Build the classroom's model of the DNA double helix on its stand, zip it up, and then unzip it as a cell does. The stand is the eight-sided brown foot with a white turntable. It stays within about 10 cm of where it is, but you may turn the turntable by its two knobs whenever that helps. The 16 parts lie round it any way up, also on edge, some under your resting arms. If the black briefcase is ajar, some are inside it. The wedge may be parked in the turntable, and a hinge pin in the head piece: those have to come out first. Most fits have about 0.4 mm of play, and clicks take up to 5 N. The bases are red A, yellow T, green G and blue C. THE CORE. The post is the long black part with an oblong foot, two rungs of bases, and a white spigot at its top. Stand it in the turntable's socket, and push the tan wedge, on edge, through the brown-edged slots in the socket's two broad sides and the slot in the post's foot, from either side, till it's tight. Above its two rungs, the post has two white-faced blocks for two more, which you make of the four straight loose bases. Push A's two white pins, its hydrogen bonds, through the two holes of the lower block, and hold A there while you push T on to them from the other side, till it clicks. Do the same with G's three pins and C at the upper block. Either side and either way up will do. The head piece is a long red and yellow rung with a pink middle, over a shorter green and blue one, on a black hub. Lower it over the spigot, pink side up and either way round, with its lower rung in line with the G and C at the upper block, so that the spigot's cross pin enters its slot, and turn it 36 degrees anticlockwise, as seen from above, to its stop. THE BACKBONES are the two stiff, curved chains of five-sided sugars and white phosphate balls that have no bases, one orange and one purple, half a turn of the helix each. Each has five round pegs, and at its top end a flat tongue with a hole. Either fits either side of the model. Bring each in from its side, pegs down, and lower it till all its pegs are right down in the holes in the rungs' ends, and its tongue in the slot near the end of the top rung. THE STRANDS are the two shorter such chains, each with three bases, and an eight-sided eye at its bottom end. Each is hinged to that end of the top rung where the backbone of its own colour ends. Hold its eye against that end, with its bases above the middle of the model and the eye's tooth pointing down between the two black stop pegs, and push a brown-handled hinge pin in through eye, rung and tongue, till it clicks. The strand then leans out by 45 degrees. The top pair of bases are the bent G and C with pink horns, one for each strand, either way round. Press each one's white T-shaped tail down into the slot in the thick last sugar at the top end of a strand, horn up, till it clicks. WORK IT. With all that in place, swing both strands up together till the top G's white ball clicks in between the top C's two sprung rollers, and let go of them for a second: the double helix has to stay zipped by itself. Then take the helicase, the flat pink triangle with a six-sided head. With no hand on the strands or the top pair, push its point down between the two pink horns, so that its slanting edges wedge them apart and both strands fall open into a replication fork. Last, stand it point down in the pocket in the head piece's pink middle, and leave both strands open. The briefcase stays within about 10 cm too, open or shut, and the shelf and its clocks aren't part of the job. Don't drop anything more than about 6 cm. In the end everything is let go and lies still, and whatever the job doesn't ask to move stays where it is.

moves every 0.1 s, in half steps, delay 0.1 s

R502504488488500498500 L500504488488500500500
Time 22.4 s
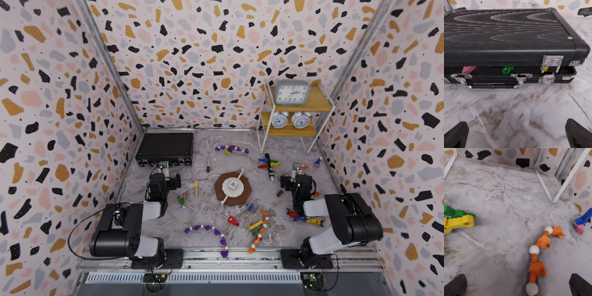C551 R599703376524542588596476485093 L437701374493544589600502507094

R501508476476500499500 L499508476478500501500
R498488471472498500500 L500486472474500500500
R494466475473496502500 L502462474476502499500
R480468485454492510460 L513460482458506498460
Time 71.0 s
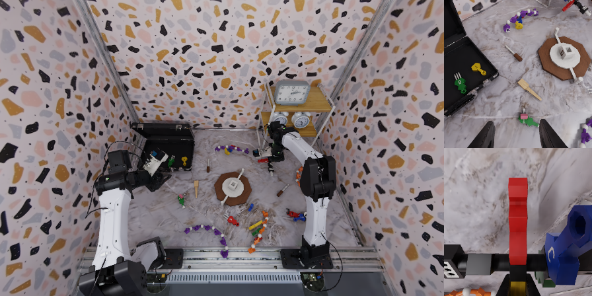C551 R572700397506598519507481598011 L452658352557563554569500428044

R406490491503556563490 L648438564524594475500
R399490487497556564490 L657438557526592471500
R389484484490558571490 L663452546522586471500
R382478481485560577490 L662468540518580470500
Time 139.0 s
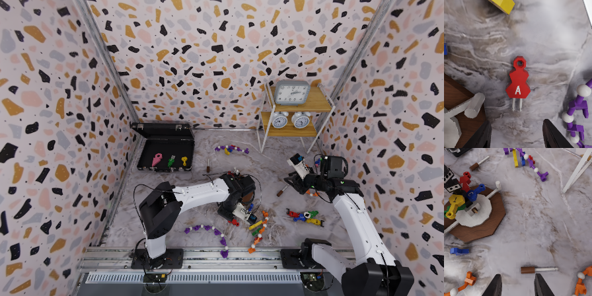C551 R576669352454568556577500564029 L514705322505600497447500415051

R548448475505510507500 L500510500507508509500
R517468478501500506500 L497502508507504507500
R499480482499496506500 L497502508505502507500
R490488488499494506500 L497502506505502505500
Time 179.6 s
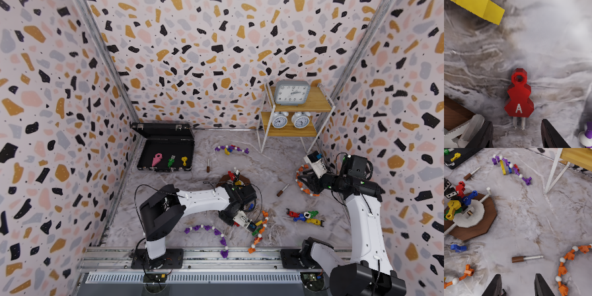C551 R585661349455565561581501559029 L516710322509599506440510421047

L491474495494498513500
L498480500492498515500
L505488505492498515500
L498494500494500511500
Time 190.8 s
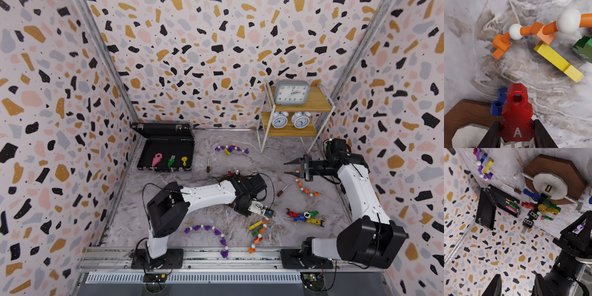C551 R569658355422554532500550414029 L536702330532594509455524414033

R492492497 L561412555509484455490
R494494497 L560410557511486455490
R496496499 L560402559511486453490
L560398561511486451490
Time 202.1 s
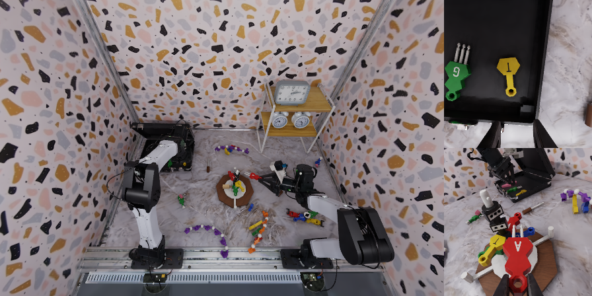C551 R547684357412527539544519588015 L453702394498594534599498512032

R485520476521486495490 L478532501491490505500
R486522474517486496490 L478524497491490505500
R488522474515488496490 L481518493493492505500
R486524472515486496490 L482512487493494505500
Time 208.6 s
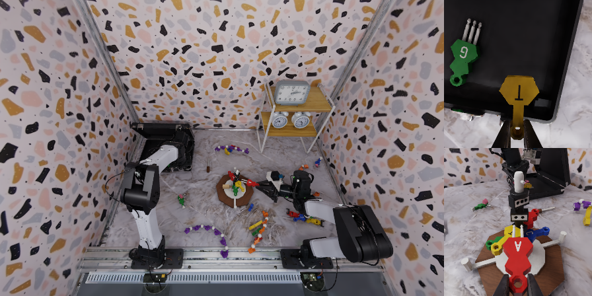C551 R544688352409525534535502594015 L451705388491594532598503519015

L500486488
L500486488
L501486492
L501488496
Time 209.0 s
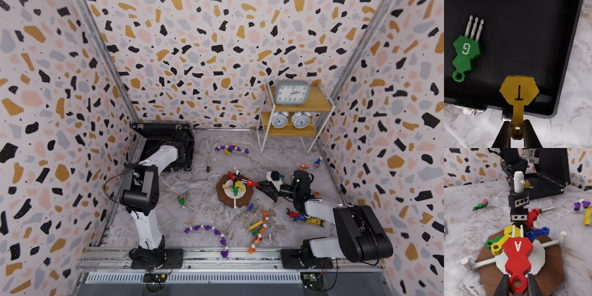C551 R544688352409525534535502594015 L451705387491594532598503519015

L502494498
hold
hold
hold
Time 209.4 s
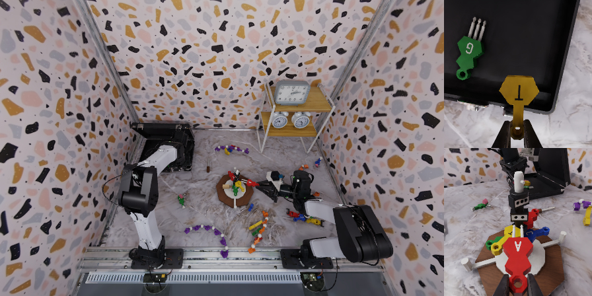C551 R544688352409525534535502594015 L451703387491594532598503519015

R506506499498500498490 L512502488492530501490
R512512500495500493490 L524504475484560502490
R518512503495500493490 L526502471483576504490
R521508505495500493490 L526496475486580502490
R523508505495502493490 L525492481490578501490
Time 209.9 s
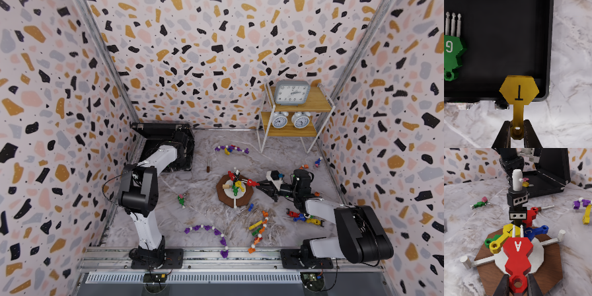C551 R545688352410527534535501594015 L453704384497596527600504496015

R522508503495500493490 L525490483492576499490
R518518488489496492490 L522486489496572497490
R518530474483492491490 L521484495499568496490
R552518465475492488490 L516482500503556496490
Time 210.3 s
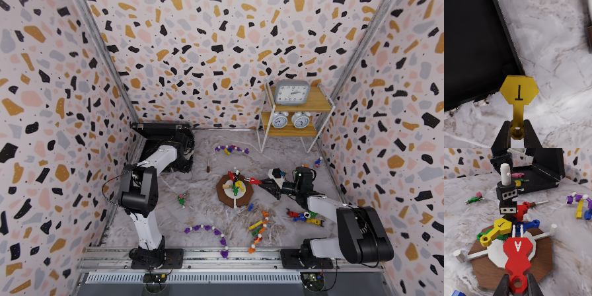C551 R548690354412533534537501593015 L457705379506598520591503458015

R587500460470492486490 L514482504505544497490
R609454457475498492490 L510486503503538496490
R606428441475498503490 L510488503503538494490
R591410428478502511490 L511488506503538494490
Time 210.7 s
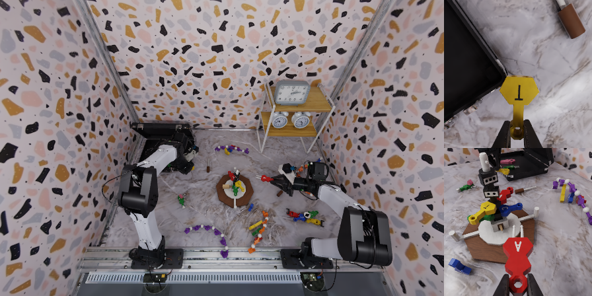C551 R564685357417542537541501591015 L459704378510598518582502443015

R583390431486506516490 L509492505505536493490
R563396442491508517490 L509492505505536493490
R540414449493506519490 L509496505505536493490
R519440454491504521490 L508498501505538493490
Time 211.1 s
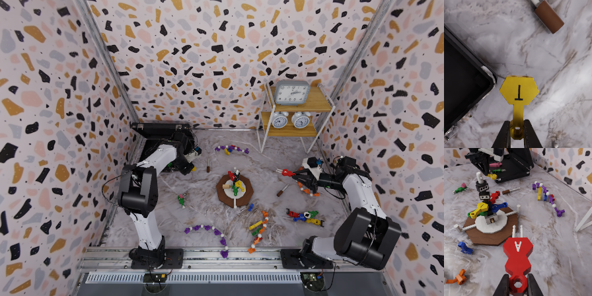C551 R582668354422543545549497587015 L461704378515598517572501430015

R511450463491504521490 L510502499503538492490
R500470472489504521490 L510504497505544493490
R493482481489502521490 L515508496505548491490
R488490486489500519490 L518518490506560489490
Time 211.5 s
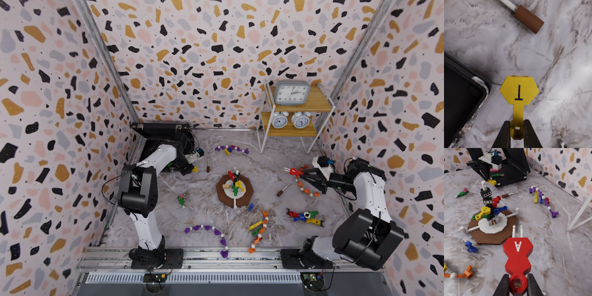C551 R585661350422542547550497586015 L462704377519597516558502419015

R490492488491500517490 L520524485506570487490
R491492491493502517490 L516528486506564487490
R493492493493502517490 L512532488506552489490
R495494495492502515490 L505548491501532490490
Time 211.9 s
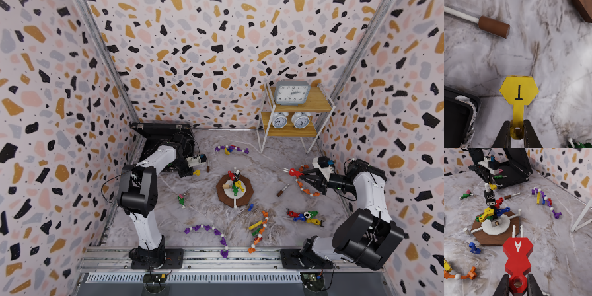C551 R585661349421541546550499587015 L465705375527596512533503406015

R495498495492500511490 L501562492497516493490
R497500495495500507490 L500552500495508493490
L501538504495506495490
L501522506497504493490
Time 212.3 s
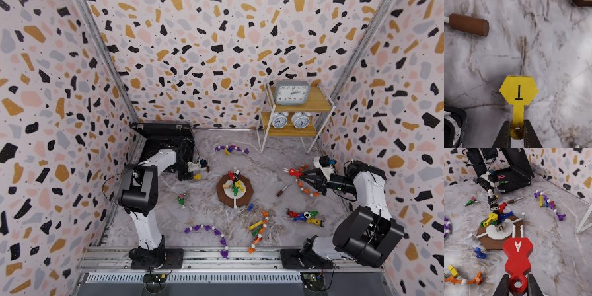C551 R584660348419537545550505586015 L465711373528595509524502403015

L501516506499502494490
L501516504497502493490
L500516502497502493490
L500516500497502495490
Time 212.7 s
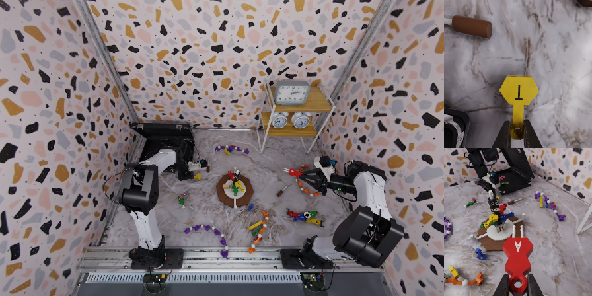C551 R584660348419537545550505586015 L465712374529595510524503403015

L500510500
L502504500
hold
hold
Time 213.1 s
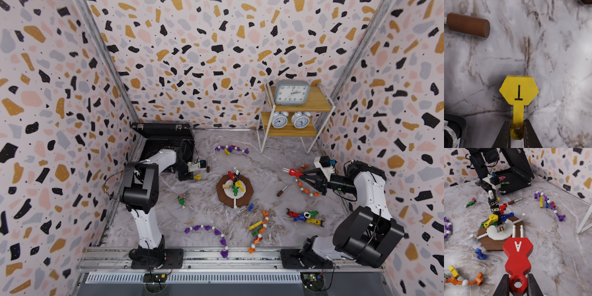C551 R584660348419537545550505586015 L465713374531595509523502403015

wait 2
L500506502
L501510504500500498490
L502516502
L500518498
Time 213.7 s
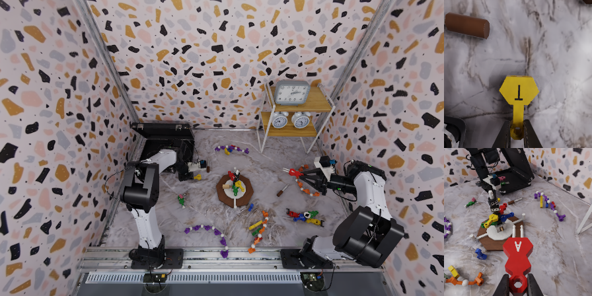C551 R584660348419537545550505586015 L465714375532594509523502403015

L500514498
L500512498498500500490
L498514498
L499512496
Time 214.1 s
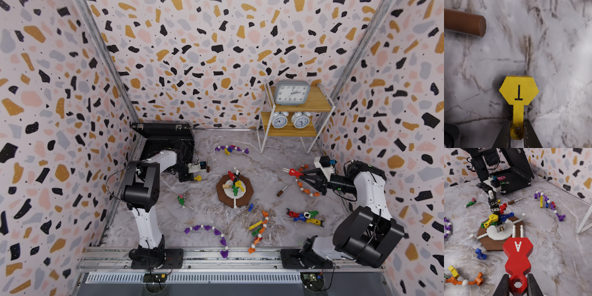C551 R584660348419537545550505586015 L465717374532594508523501403015

L498508498
hold
hold
hold
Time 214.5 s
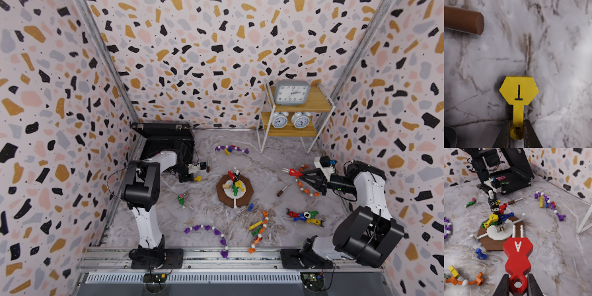C551 R584660348419537545550505586015 L465717374532594508523501403015

L501502496
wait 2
L499502496
L499502496
L499502496
L498502498
L499502496
L498502498
L498502498498500500516
L498502498498500500516
L498502498498500500514
hold
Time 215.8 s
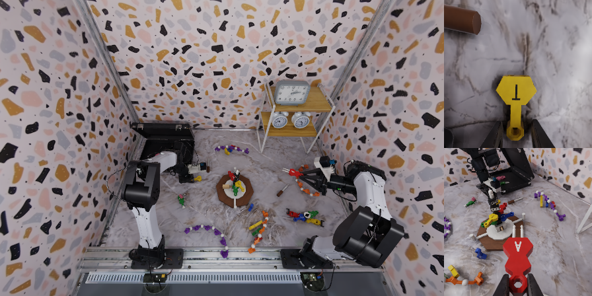C551 R584660348419537545550505586015 L465718374533594508523500403029

L499496504
L499496504
L495480505506498499500
L493466509512496500500
L491456507514496498500
L489446505516496498500
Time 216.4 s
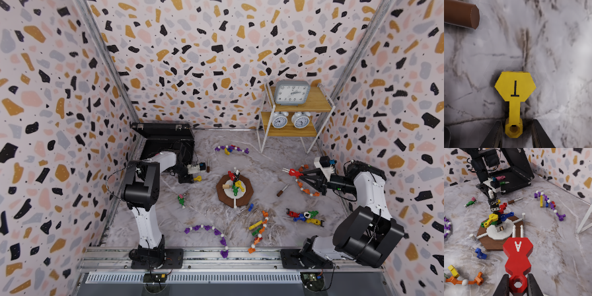C551 R584660348419537545550505586015 L464718373532594507524499403030

L493430503521500493500
L499420496524504489500
L506440489516514472500
L514462486509524455500
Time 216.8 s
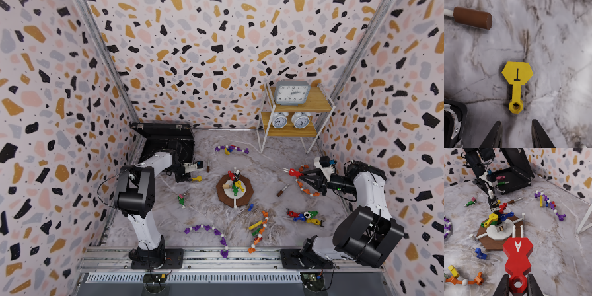C551 R584660348419537545550505586015 L462709372536592515524507403030

L503486490502524448500
L497500490500520445500
L493502495501514452500
L492494503506508458500
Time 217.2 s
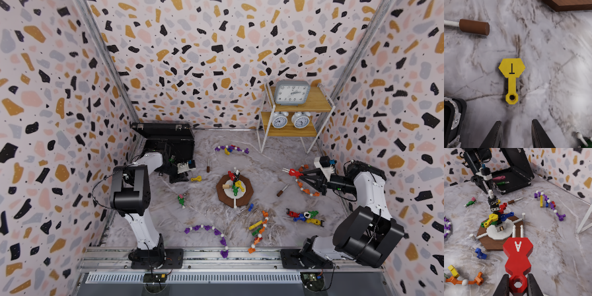C551 R584660348419537545550505586015 L459710371554583511519501402030

L497488506507504467500
L499486508508504473500
L507484507507504481500
L509484505506504487500
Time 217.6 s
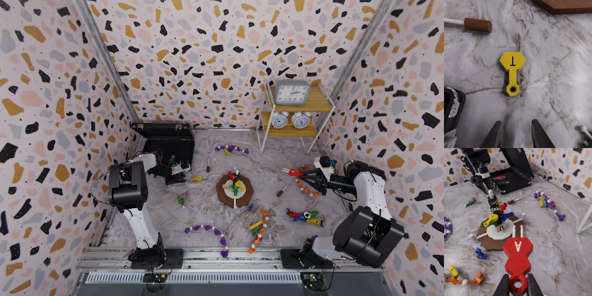C551 R584660348419537545550505586015 L456712371565575511519499402030

L511482506505502491500
L509482505505502493500
L509484505503502492500
L507484505503502492500
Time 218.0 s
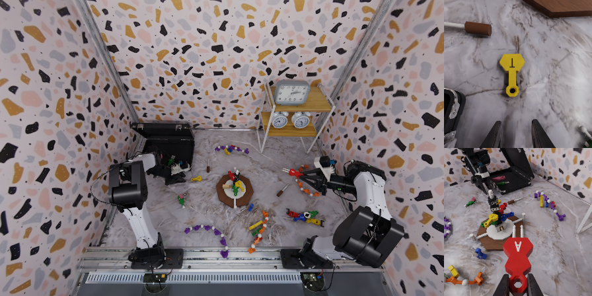C551 R584660348419537545550505586015 L456711371567573511518499402030

L507486505503500494500
L505492505
L502496502
hold
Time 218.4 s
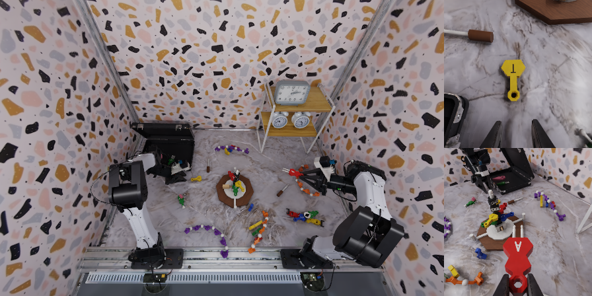C551 R584660348419537545550505586015 L457710372570571512517500402030

hold
hold
L510510514506498501500
L517518525508496501500
L522524529510494501500
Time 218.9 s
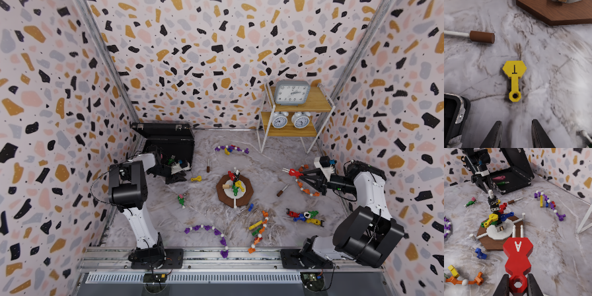C551 R584660348419537545550505586015 L457710374569571515519502402030

L526532516
L528534504500498500500
L523534497
L521530497
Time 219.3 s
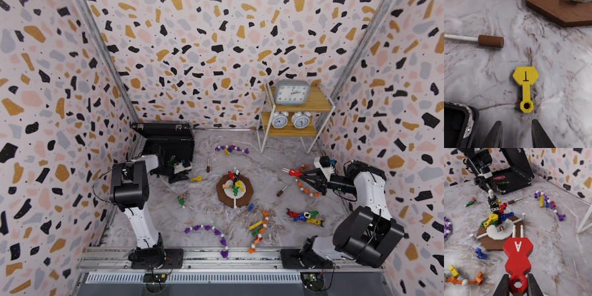C551 R584660348419537545550505586015 L460712376569570518520505402030

L519528493496500501500
L519528493
L518530490496502501500
L516530488
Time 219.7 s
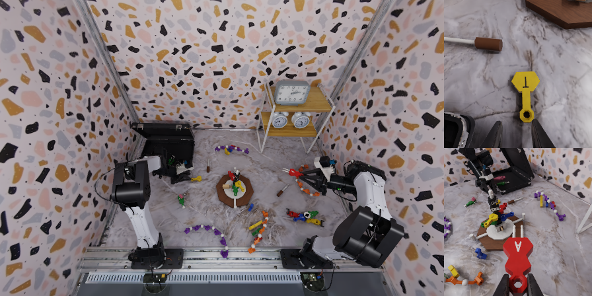C551 R584660348419537545550505586015 L463714376569570517519505402030

L512526490
L507522491
L505518493
L505518493
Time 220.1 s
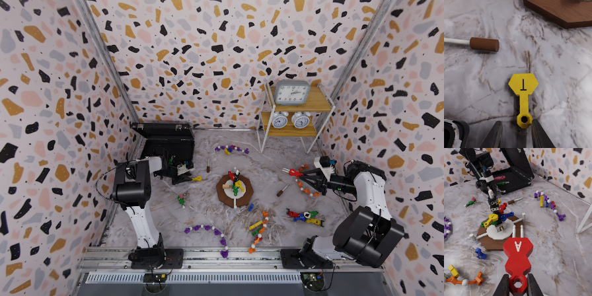C551 R584660348419537545550505586015 L463715376569570517519505402030

L505518491
L505518491
L505516493
L503512496
